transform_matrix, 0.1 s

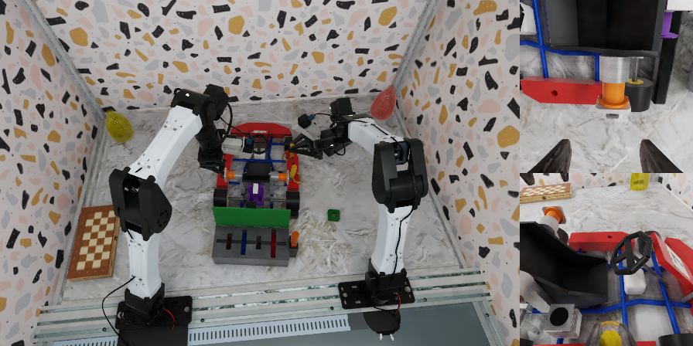R 430 -121 125, 10 91 -41, 99 -12 -3, 14. L 362 102 173, 3 -13 -99, -99 12 -4, 54. Camera -157 17 910, 54 -3 -84, -8 -100 -2
right matrix: 0.072 0.993 0.096 0.430 0.407 -0.117 0.906 -0.121 0.910 -0.026 -0.413 0.125; gripper: 0.014
left matrix: -0.123 -0.992 0.027 0.362 -0.984 0.119 -0.133 0.102 0.128 -0.043 -0.991 0.173; gripper: 0.054

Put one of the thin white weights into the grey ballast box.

right matrix: 0.074 0.993 0.095 0.430 0.407 -0.117 0.906 -0.121 0.910 -0.028 -0.413 0.125; gripper: 0.011
left matrix: -0.126 -0.991 -0.033 0.356 -0.979 0.130 -0.157 0.097 0.160 0.013 -0.987 0.164; gripper: 0.055
